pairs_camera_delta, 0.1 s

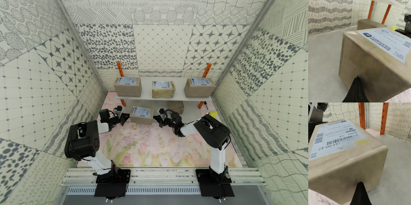R 2 118 787, -87 -22 44, 47 -62 62, 0. L -190 101 782, 81 -27 51, 57 49 -66, 0. Camera 783, 0 -63 -77

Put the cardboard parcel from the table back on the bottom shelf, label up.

R: position x=-44 y=-31 z=+4 rotation rx=-0.1 ry=-2.0 rz=+5.2 | L: position x=-7 y=-14 z=+18 rotation rx=-5.6 ry=+0.4 rz=-5.8 grip=+1
